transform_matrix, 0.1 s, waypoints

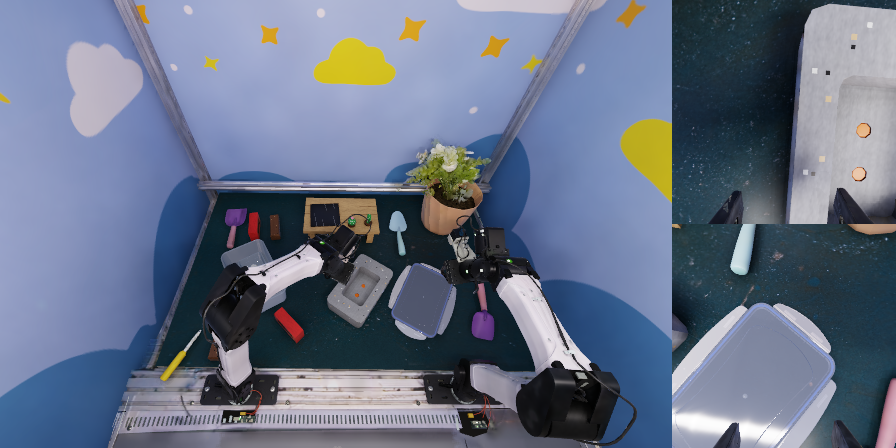R 287 -302 163, 49 8 -87, 17 -99 1, 48. L 317 29 90, 31 -22 -92, -52 -86 3, 49. Camera -121 65 880, 63 -2 -78, -1 -100 2
right matrix: 0.856 0.170 0.488 0.287 0.151 -0.985 0.078 -0.302 0.494 0.007 -0.870 0.163; gripper: 0.048
left matrix: 0.798 -0.517 0.310 0.317 -0.467 -0.856 -0.223 0.029 0.381 0.033 -0.924 0.090; gripper: 0.049

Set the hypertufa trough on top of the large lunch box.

right matrix: 0.854 0.171 0.491 0.288 0.152 -0.985 0.080 -0.302 0.497 0.006 -0.868 0.162
left matrix: 0.770 -0.554 0.317 0.321 -0.496 -0.832 -0.249 0.010 0.402 0.035 -0.915 0.088; gripper: 0.050
